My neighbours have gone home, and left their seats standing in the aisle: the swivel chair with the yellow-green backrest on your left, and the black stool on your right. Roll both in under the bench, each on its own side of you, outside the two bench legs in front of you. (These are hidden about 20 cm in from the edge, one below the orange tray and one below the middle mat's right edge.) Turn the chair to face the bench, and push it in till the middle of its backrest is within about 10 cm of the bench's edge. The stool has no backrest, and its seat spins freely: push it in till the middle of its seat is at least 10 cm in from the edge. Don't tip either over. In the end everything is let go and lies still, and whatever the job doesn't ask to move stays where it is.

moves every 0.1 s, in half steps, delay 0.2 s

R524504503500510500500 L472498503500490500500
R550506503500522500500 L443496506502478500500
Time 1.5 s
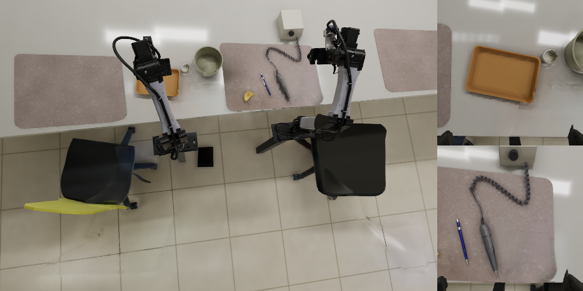C580 R634766395493587548599501512092 L459766375495588548599498515092

R568508503498530500500 L417494505504470502500
R576508504500532500500 L409484504508466505500
R578508504500534500500 L407476502510466505500
R556506504500524500500 L433476503508476505500
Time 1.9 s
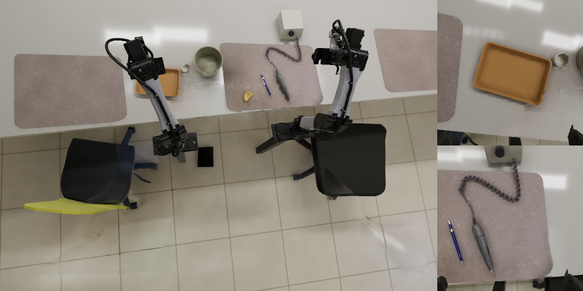C580 R641767395498588548600502502092 L450768375491589545597497525092

R554506500500524500500 L432480499508476505500
R561508498502526500500 L422480494508472505500
R573510496502532498500 L407478488507468507500
R557508496500526500500 L426480492508474505500
